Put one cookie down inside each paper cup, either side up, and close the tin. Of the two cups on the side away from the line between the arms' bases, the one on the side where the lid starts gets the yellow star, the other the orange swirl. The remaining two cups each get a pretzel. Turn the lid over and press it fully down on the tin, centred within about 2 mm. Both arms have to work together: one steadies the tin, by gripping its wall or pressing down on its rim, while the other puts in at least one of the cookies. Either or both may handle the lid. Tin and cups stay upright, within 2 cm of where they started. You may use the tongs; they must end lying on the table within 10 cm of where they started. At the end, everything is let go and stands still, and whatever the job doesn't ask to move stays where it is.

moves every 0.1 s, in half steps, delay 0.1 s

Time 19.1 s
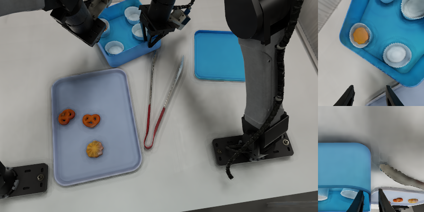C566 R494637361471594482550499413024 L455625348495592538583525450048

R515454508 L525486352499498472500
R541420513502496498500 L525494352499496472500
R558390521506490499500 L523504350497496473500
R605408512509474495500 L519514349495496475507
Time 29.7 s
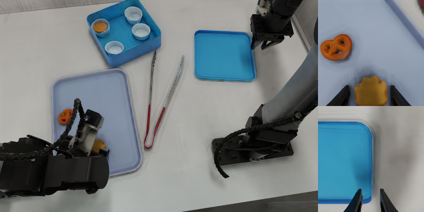C566 R575637357500600500600500495028 L462647284520585549593500462061

hold
hold
L500500500498500500494
L500500500498500500494
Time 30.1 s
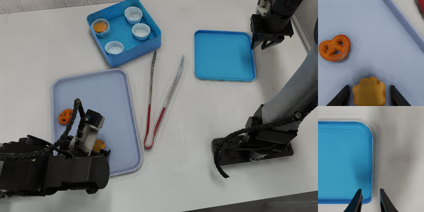C566 R575637357500600500600500495028 L462647284520585549593499462059

hold
hold
hold
hold
L500500498500500500460
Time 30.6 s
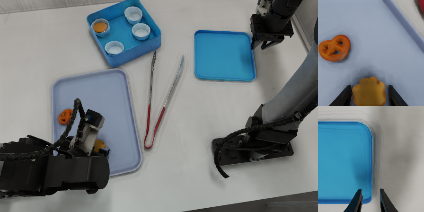C566 R575637357500600500600500495028 L462647284520585549593499462056

L500500498500500500460
L500500498500500500460
L500500500500500500460
L500500500500500500460
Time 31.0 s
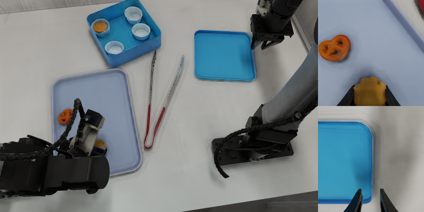C566 R575637357500600500600500495028 L462647284520585549593499462042

L500474500
L502450500498500498490
L506404503
L512368503499500494490
